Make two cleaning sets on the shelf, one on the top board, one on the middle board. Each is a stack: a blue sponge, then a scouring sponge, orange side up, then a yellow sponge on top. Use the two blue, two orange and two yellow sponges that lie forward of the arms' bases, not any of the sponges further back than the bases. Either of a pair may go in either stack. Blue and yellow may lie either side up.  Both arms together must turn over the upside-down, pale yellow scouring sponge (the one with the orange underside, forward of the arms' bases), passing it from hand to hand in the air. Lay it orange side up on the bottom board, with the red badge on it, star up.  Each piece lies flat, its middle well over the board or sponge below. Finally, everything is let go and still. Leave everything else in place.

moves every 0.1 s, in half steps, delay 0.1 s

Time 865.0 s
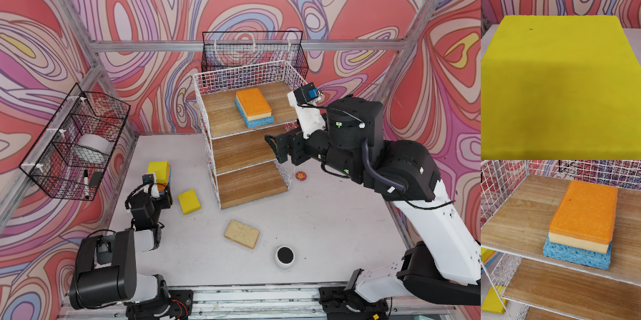C552 R527595344449537577583500555090 L427689366492532595600500509065

L531500459487486498490
L535494455489486497490
L553480448492490498490
L531480462496490498490
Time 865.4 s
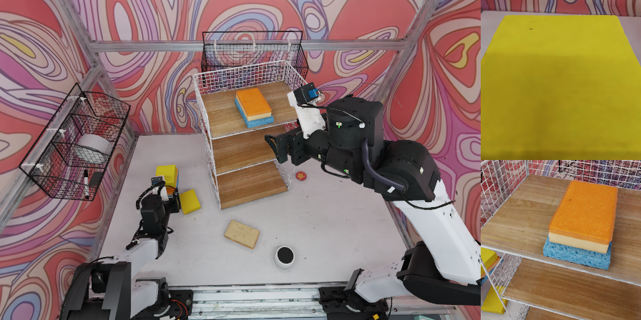C552 R527595344449537577583500555090 L436687360491535593600500510065

L522488456493486500490
L524494447491486501490
L542478439494488501490
L521480454496488500490
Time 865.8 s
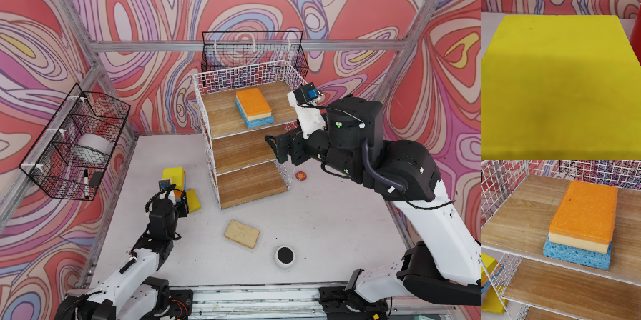C552 R527595344449537577583500555090 L447682353493535593600499508065

L511482453494486501490
L512476448495486503490
L530456439498490501490
L516458454501488502490
